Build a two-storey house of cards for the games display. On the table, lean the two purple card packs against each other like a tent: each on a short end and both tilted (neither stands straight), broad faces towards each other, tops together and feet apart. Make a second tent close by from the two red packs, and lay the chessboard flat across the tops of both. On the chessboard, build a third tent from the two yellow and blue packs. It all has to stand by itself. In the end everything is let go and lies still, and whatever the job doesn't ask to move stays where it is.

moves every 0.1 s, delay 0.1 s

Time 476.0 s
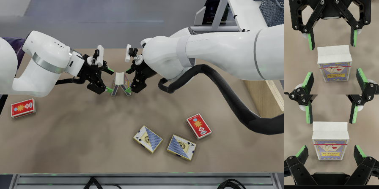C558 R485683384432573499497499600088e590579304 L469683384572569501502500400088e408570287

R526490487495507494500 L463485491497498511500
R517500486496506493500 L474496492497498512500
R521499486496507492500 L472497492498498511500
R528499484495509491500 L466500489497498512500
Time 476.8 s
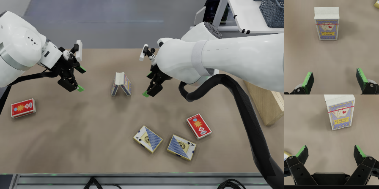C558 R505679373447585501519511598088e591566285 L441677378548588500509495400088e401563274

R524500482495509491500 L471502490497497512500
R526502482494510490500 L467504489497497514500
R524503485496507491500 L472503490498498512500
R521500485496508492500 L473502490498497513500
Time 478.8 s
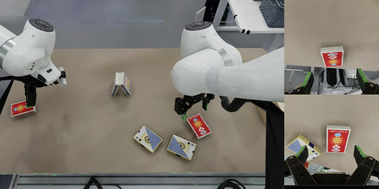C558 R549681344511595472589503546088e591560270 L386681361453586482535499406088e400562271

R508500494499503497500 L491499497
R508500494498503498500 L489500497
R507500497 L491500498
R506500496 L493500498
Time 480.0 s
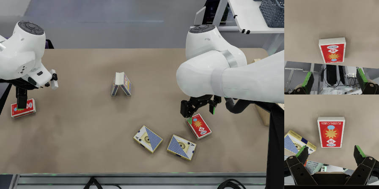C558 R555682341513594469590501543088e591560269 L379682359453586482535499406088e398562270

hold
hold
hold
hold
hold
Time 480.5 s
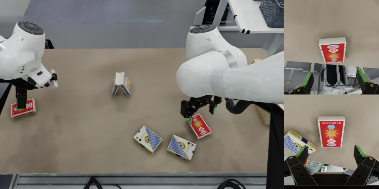C558 R555682340513594469591501542088e591560269 L379682359453586482535499406088e398562270

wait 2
R500507500 L500507499
R500515500 L500515499
R500520501 L500520500
R500518502 L499519501
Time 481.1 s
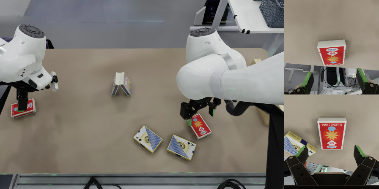C558 R555685340513594469591502542088e591560270 L379685358453586482534499406088e398562271

R500509501 L499509501
R500508501 L499508501
R500509501 L500508501
R500509501 L500509501
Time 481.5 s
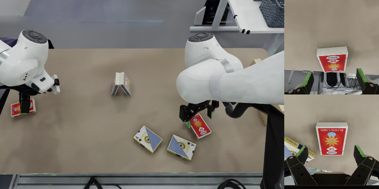C558 R555689340513594469591502542088e592561273 L379690359453586482534499406088e399563273

R501507501 L500508501
R501506501 L499506501
R500507501 L499507501
R500508501 L499508501
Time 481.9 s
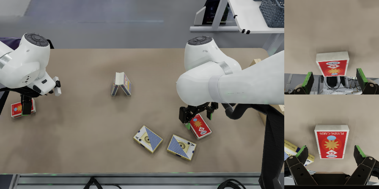C558 R555692340513594469591502542088e592562275 L379693359453586482534499406088e400564275

R500506502 L499507501
R501505502 L499505501
R500505501 L500504501
R500503501 L500503501
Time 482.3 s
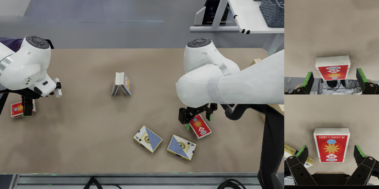C558 R555694340513594469591502542088e592562277 L379695359453586482534499406088e400564277

L500502500
hold
hold
hold
hold
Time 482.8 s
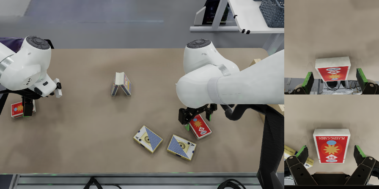C558 R555695340513594469591501542088e592562277 L379695359452586482535499406088e400564277

hold
hold
hold
hold
R500500500500499500460 L500500501500499500460
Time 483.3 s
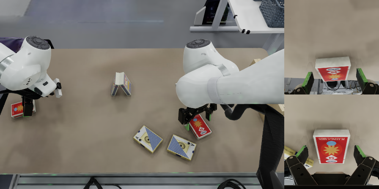C558 R555695341513594469591501542088e592562278 L379695359452586482535499406088e400564277

R500500500500499500460 L500500501500499500460
R500500500500500500460 L500500500500500500460
R501500500500500500460 L500500499500500500460
R500500500500500500460 L500499499500500500460
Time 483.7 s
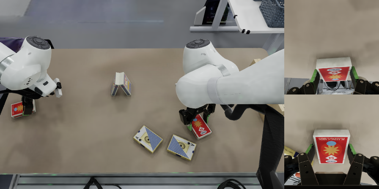C558 R555695341513594469590501543063e592562278 L379695359452586482535500406063e400565277

R500500500500500500460 L500499500500500500460
R500492500501499501460 L505489498500500497460
R500485500501499502460 L511478496501501495460
R498484501502498503490 L523476491501502492490
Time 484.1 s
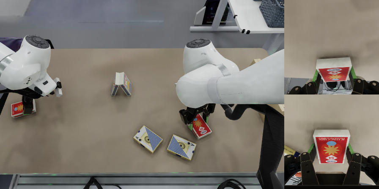C558 R555694341513595470590502544060e592562277 L380693359454587482535499406060e400564275

R498491501502496504490 L531485487501502491490
R496497502503496505490 L536493487501502491490
R498497501502498503490 L523495493501501494490
R496495505502497503490 L523493493502501493490
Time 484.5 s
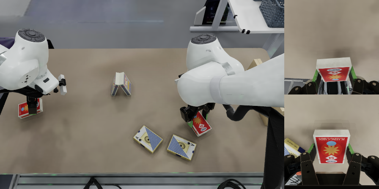C558 R554690342509596474588505548060e591561272 L392687355464592485532497405060e398561266

R492495510503496505490 L528494492502502491490
R490495514504496506490 L537493490502503490490
R494497509502497504490 L524495492501502494490
R495496508502497504490 L523496495501501493490
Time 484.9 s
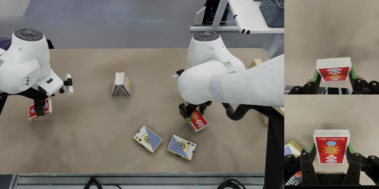C558 R551688346505597478585508553060e591560271 L403684352474596488528496404060e397559259

R493496511503496505490 L530496494501501491490
R493495514504496506490 L539493491502502490490
R496496508502497504490 L525495494501502494490
R496496508502497504490 L523497496501502493490
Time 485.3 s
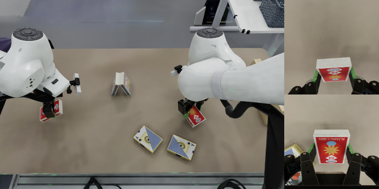C558 R548687351499598482581511558060e592560271 L416682349486599491525495403060e396559255

R494495510503496504490 L529496497501502491490
R493494513504496506490 L539494495502502490490
R496496508502497504490 L526496495502501493490
R497496508502497504490 L524497497502501493490
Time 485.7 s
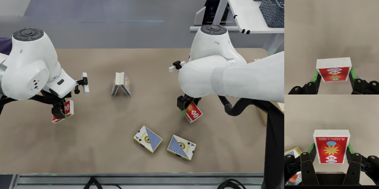C558 R546686354494599485577514563060e592560271 L427681348496600493523494403060e395559253

R495495510503496505490 L529496498502502491490
R493494513504496506490 L539494497501502490490
R497497508502497504490 L525497498501501493490
R496496507502497504490 L523497500501502493490
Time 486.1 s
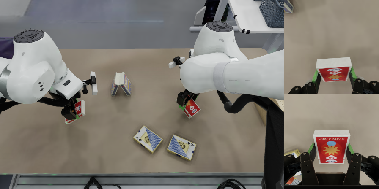C558 R544684359489599489572516568060e592560271 L440679347508600495519494402060e395559252

R494495510503496505490 L530497501502502491490
R494494513504495506490 L539496500502502489490
R494495512504495506490 L538497503502502489490
R494495512504495507490 L536497505502503489490
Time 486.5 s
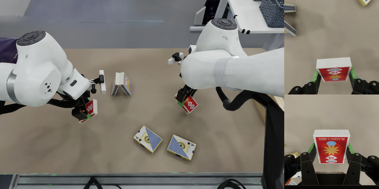C558 R542682363483598492567517573060e592560272 L452677347519598498516494401060e396559252

R495495511503495506490 L534497505502503489490
R495496511503495506490 L534497506502502489490
R493495512504495507490 L534497509502502488490
R494496510504495506490 L530497509501502490490
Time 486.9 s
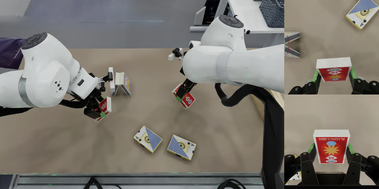C558 R539680368474596496558519579060e593561273 L467676349536593500511496401060e399559256

R495496510504495506490 L530498510501503489490
R494496511504494507490 L532498512502503487490
R495497510503496507490 L527498511502502489490
R495497509504495506490 L526500513502502490490
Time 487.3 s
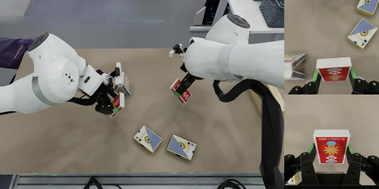C558 R538679371467594498551520584060e593561274 L478675353549587500507496400060e403560261

R493497511505494507490 L529497516503503487490
R494498508504496506490 L524499513502502489490
R495499508503495506490 L521502515501501491490
R493497509505494507490 L524498518502502490490
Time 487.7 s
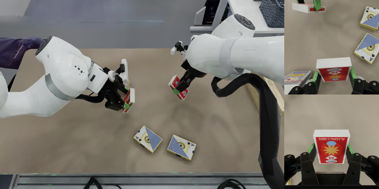C558 R536679375459591500543519588060e594562276 L488675358561579501503498400060e408562267

R490497511506493510490 L529498524502502492490
R492500511506493510490 L525505525
R492501510505493509490 L522502524
R492500510506493509490 L519501522
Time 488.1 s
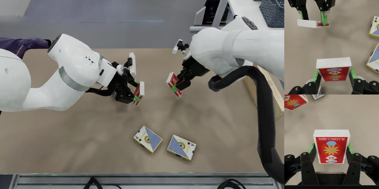C558 R532679379447585502530516594060e595563280 L499676368567574501501500400060e415566275

R493500507506492509490 L516503522
R493501506505492509490 L515504522
R494501506505493509490 L512503520
R493501506506493509490 L510504518
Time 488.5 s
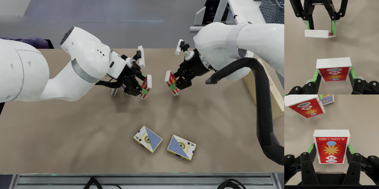C558 R529680382437577502517512598060e597565284 L505677376567574501501500400060e420570281

R497501503504496506490 L506502511
R496500502503496506490 L506503510
R496499503504495506490 L505503509
R497500503503496506490 L505503509
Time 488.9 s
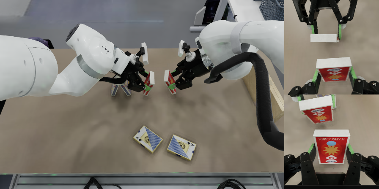C558 R528680383431572501510508599060e598566287 L507678380567574501501500400060e423573285

R498501503503496505490 L505503508
R496499501504495506490 L504502506
R497499501504496506490 L504503507
R499500502503496506490 L504504506
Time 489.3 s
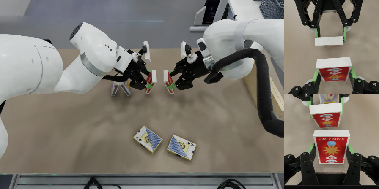C558 R527681383426567500503504600060e600567290 L508680383567574501501500400060e424575287

R497500502504495506490 L505504505
R498499502503496505490 L504502503
R499499501501499503490 L503502502
R498498501 L503501502
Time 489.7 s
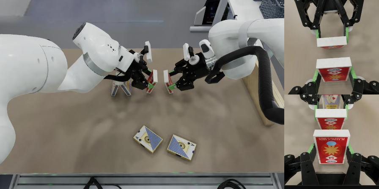C558 R527682384421562498497500600060e602569292 L510681384567574501501500400060e425576289

R498499501 L502502501
L501501502
hold
hold
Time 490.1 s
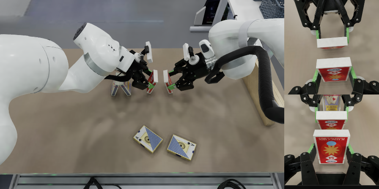C558 R526682384421561498497500600060e602569293 L510681384567574501501500400060e426577289

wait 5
R496501499501499501490 L504502500
R493503499 L508504499
R494504499 L507504499
R497505500 L504504500
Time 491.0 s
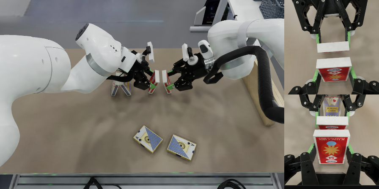C558 R525682384420560498497499600060e602570293 L512682384567574501501500400060e426577290

R497505501 L502504500
R498505501 L502504500
R498505501 L501505500
R499504500 L500504501
